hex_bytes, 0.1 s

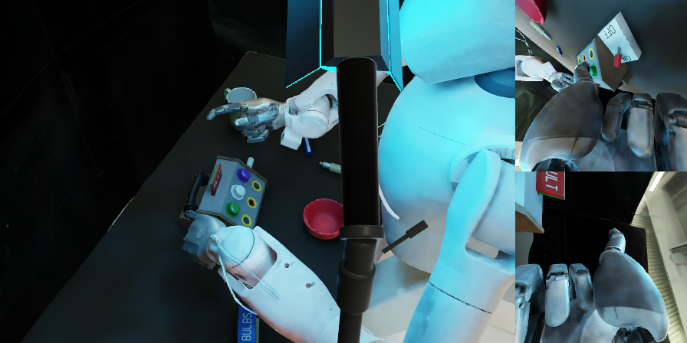R -74 816 905, -72 -9 -69, 65 -45 -62, 95, tips -56 -48 199, -55 -159 196, -20 -80 96, 0 -81 91, 19 -87 80. L -86 886 648, 12 84 52, -98 0 22, 97, tips -57 48 198, -59 163 196, -19 77 100, 2 78 95, 21 84 84. Camera 984, 0 73 68, 100 0 0

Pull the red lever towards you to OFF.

8008008008008008000008008008008008008008008008008008008008008008008208047F67F38197FF000800800800800800800800800800800800800800800800
